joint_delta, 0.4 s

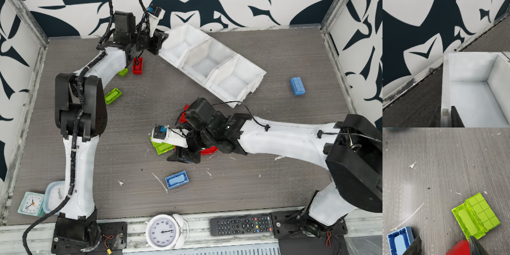R joints 52 98 58 -11 -22 -24, 214 69 85, 6 69 -72, 99 -11 -2, 52. L joints -13 144 118 -3 30 14, 642 80 101, 63 -64 -44, -70 -71 3, 11. Camera -47 25 771, 43 -2 -90, -6 -100 0

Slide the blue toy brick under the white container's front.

R476471455441350276501 L500500500500500500489
